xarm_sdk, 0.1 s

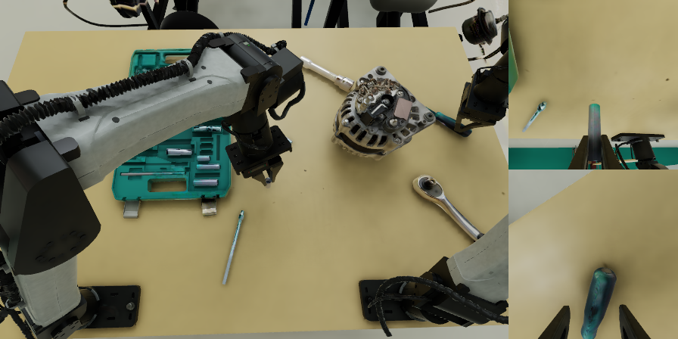R 369 -491 35, -9 -12 -99, -88 47 3, 46. L 224 -35 71, -35 -23 -91, 39 -92 8, 12. Camera 67 -3 554, 34 -2 -94, -2 -100 1
right.set_servo_cartesian([369.5, -491.5, 34.6, 178.5, -8.6, -117.9])
right.set_gripper_position(412)
left.set_servo_cartesian([224.0, -35.2, 71.3, 174.8, 24.3, 20.7])
left.set_gripper_position(108)

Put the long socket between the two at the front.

right.set_servo_cartesian([365.2, -491.5, 68.6, 179.6, -10.8, -102.2])
right.set_gripper_position(410)
left.set_servo_cartesian([226.8, -19.9, 98.6, 167.0, 16.3, 6.0])
left.set_gripper_position(60)
